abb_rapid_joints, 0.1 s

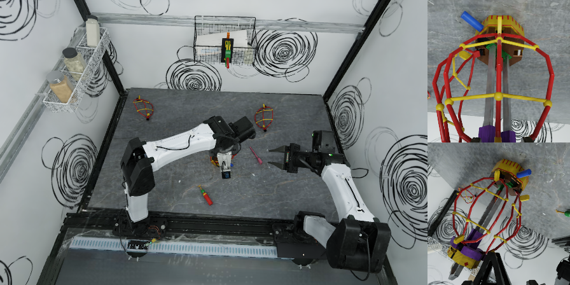R joints -4 59 41 -40 -52 93, 235 -185 190, 37 76 -53, -87 9 -48, 40. L joints -58 106 98 -68 -24 115, 265 6 191, 46 3 -89, -16 99 -4, 30. Camera -197 24 930, 55 1 -84, 4 -100 1
T_ROB_R: MoveAbsJ [-4.2,58.9,40.7,-39.9,-52.0,92.5], vmax, fine, tool0;
T_ROB_R: g_MoveTo 39.6;
T_ROB_L: MoveAbsJ [-58.4,106.2,97.7,-68.3,-23.8,115.4], vmax, fine, tool0;
T_ROB_L: g_MoveTo 29.5;

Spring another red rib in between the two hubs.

T_ROB_L: MoveAbsJ [-59.1,106.2,98.8,-72.5,-24.4,112.4], vmax, fine, tool0;
T_ROB_L: g_MoveTo 30.0;
